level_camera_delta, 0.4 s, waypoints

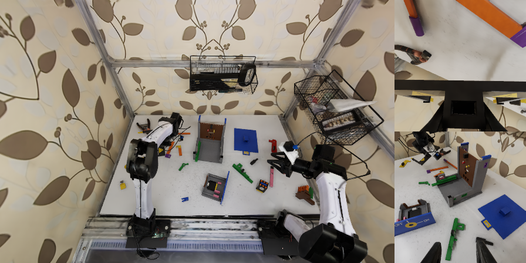R 333 648 369, -70 43 57, 64 1 77, 37. L -229 779 560, -55 80 24, 13 36 -92, 34. Camera 889, -1 78 63, 100 1 0

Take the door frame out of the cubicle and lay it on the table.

R500500500500500500501 L467530511472512510489
